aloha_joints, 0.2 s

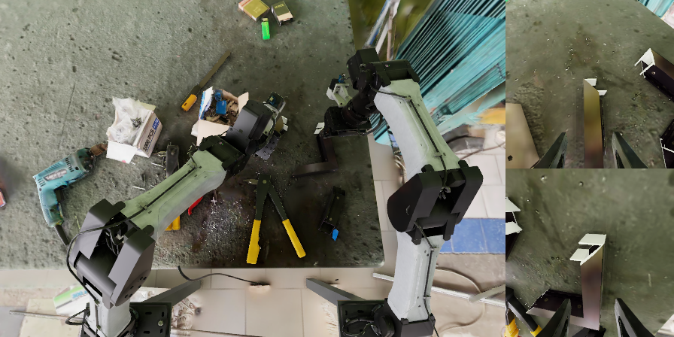R joints 7 141 131 -81 -12 -1, 466 -218 67, -4 20 -98, 14 -97 -21, 45. L joints -37 126 94 -14 0 -1, 467 -41 84, 56 -41 -72, -59 -81 1, 45. Camera 157 3 751, 29 0 -96, -1 -100 0
[-0.644, 2.198, 1.642, -0.249, -0.006, -0.023, 0.47, 0.124, 2.455, 2.280, -1.409, -0.202, -0.024, 0.47]

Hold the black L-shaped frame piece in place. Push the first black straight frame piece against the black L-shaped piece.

[-0.651, 2.236, 1.646, -0.226, -0.025, -0.034, 0.48, 0.124, 2.455, 2.280, -1.409, -0.202, -0.024, 0.48]
